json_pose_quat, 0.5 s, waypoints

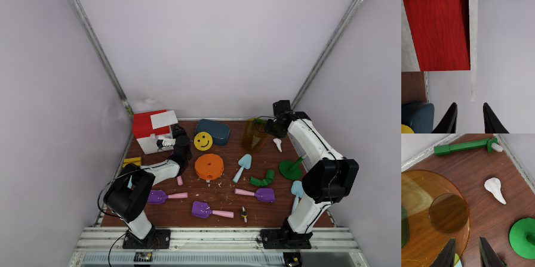R 469 -329 191, 45 -21 -87, -51 -86 -6, 27. L 465 195 230, 94 33 -1, 2 -2 100, 35. Camera -49 63 800, 64 1 -77, 0 -100 -1
{"right": {"position": [0.469, -0.329, 0.191], "rotation": [0.040, 0.929, -0.265, 0.255], "gripper": 0.027}, "left": {"position": [0.465, 0.195, 0.230], "rotation": [0.400, 0.416, 0.576, 0.579], "gripper": 0.035}}

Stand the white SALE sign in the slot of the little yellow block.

{"left": {"position": [0.470, 0.196, 0.236], "rotation": [0.406, 0.404, 0.578, 0.581], "gripper": 0.034}}
